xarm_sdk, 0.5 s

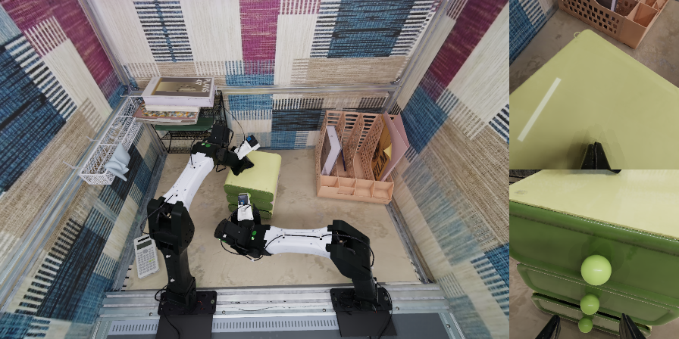R 288 89 172, 93 -2 -36, 1 -100 8, 47. L 441 73 242, 29 -68 -68, -91 -42 4, 0. Camera -115 54 906, 63 0 -78, -2 -100 -2
right.set_servo_cartesian([287.7, 88.6, 172.4, 168.1, -68.5, 11.5])
right.set_gripper_position(429)
left.set_servo_cartesian([440.9, 72.7, 242.1, 176.4, -47.4, -62.3])
left.set_gripper_position(0)

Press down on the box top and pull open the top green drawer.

right.set_servo_cartesian([322.4, 85.0, 188.2, 177.3, -69.3, 6.5])
right.set_gripper_position(420)
left.set_servo_cartesian([440.1, 74.7, 226.3, 179.6, -49.0, -64.2])
